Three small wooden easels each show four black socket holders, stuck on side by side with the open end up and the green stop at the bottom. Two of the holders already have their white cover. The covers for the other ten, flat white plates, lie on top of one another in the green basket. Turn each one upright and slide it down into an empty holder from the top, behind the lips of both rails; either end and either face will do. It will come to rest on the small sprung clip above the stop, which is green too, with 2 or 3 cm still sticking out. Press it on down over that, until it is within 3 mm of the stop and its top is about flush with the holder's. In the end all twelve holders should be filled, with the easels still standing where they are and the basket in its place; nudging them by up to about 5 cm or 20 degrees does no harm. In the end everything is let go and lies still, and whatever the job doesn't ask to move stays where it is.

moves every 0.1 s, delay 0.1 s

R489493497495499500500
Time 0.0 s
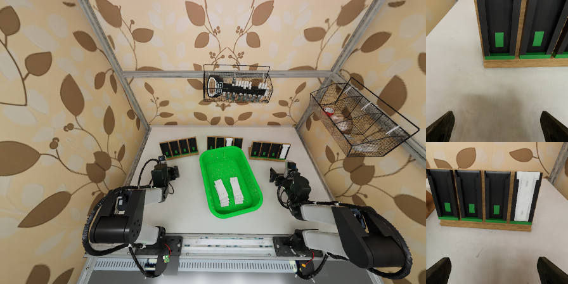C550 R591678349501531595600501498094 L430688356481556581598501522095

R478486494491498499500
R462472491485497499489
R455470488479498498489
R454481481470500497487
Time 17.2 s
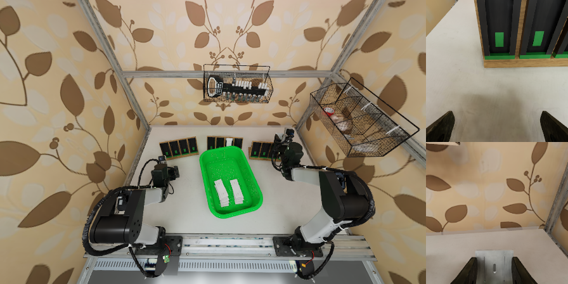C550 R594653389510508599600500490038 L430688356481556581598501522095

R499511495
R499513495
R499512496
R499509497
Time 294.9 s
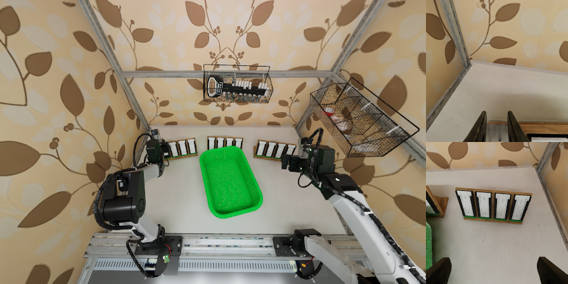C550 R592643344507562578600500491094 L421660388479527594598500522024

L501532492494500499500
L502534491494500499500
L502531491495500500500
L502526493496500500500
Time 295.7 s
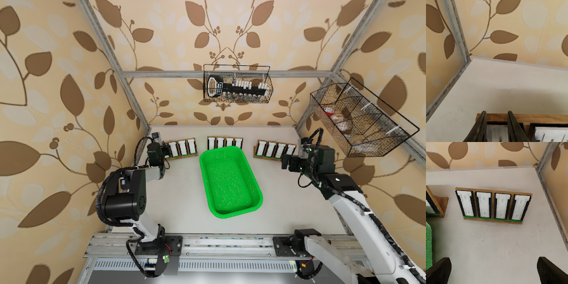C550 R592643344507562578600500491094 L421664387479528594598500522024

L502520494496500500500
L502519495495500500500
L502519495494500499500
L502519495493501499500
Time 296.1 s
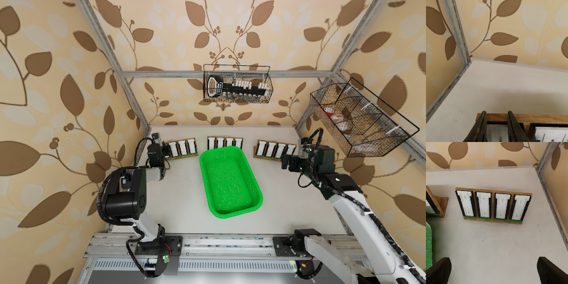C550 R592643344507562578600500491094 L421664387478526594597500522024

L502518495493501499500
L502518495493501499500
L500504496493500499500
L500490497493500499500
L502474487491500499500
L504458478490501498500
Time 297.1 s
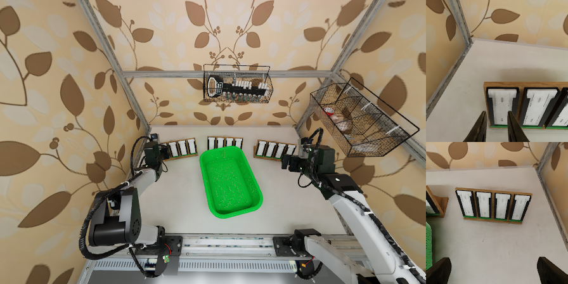C550 R592643344507562578600500491094 L423662374480547586598502522024

L504466485504500499500
L502469488505500499540
L502469489505499499540
L503466489507500499540
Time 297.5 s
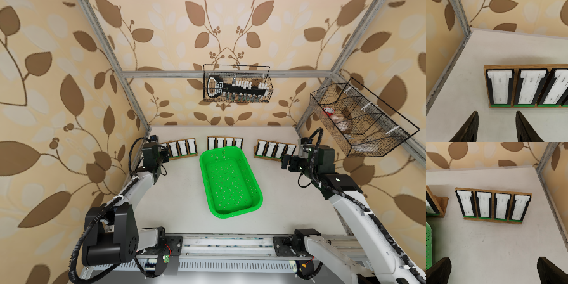C550 R592643344507562578600500491094 L425661367481554582598502521052

L502462492509500500532
L501463495509499500522
L501465497509499500507
L501465497509499500500
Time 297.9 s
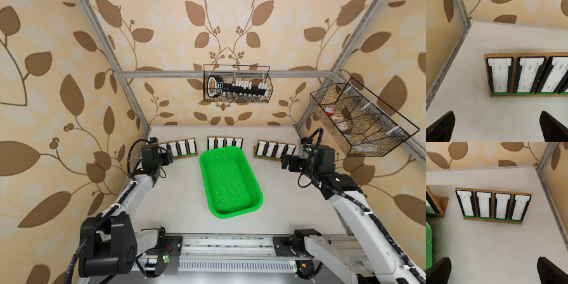C550 R592643344507562578600500491094 L427661362482558579598502521093

L500463498510499500500
L500461499511499500500
L499461503512499500500
L499462505513499501500
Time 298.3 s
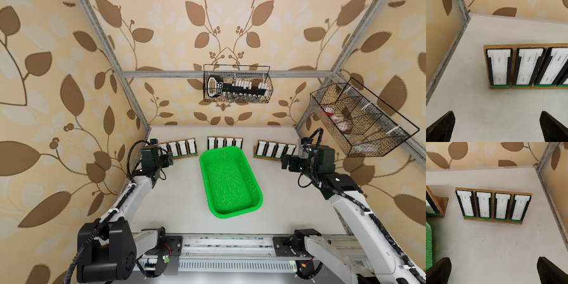C550 R592643344507562578600500491094 L427661359482561577598502521093

L498462508514499501500
L498461508514499501500
L498461508514499501500
L498461509514499501500
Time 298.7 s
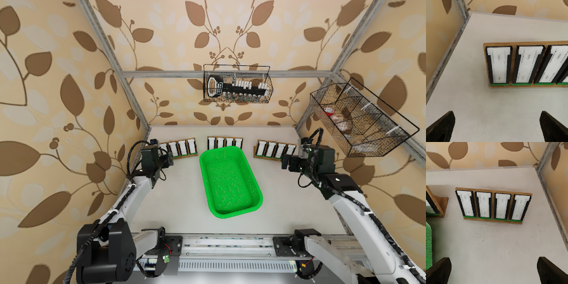C550 R592643344507562578600500491094 L427661359483562577598502520093

L498464509513499501500
L498472509511499500500
L499479509508500500500
L499485507506500500500
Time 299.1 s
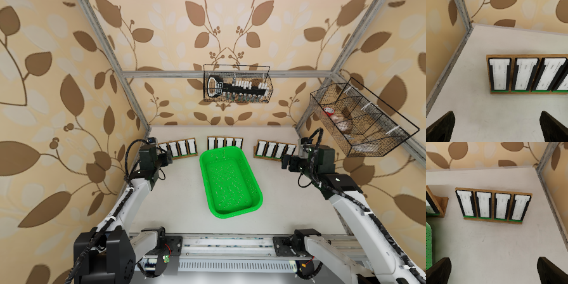C550 R592643344507562578600500491094 L427655359482556581598501521093

L499489505504500500500
L500494503
L500497501
hold
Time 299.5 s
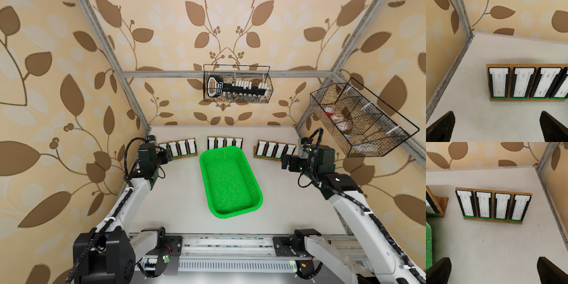C550 R592643344507562578600500491094 L427652361481552584598500521093

hold
hold
hold
hold
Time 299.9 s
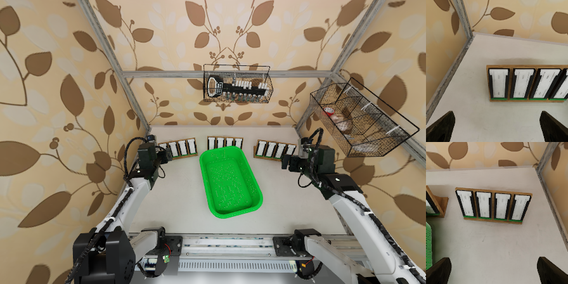C550 R592643344507562578600500491094 L427652361481552584598500521093

hold
hold
hold
hold
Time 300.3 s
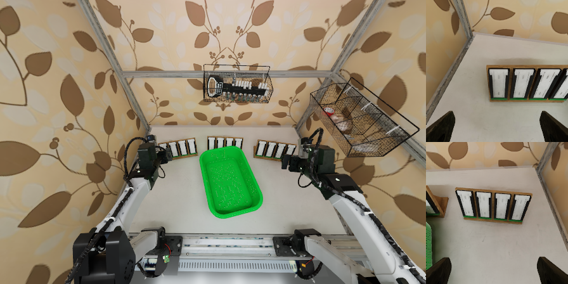C550 R592643344507562578600500491094 L427652361481552584598500521094

hold
hold
hold
hold
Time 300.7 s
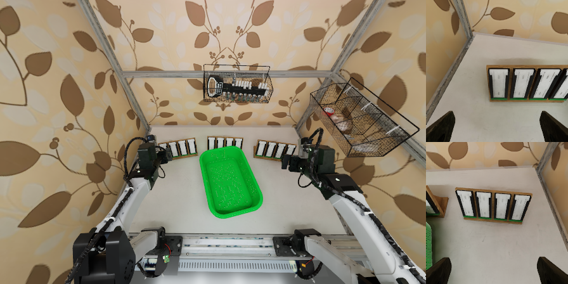C550 R592643344507562578600500491094 L427652361481552584598500521094

done
